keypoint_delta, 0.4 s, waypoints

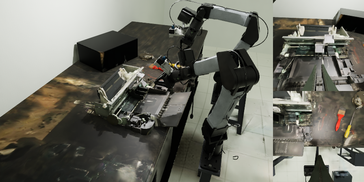R 252 507 1184, -33 93 13, 36 -1 93, 0. L 100 573 956, -78 50 38, 41 -6 91, 13. Camera 736, 0 55 84, 100 0 0

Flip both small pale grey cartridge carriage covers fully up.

R500500501500500498500500498 L505580515484492478496488502
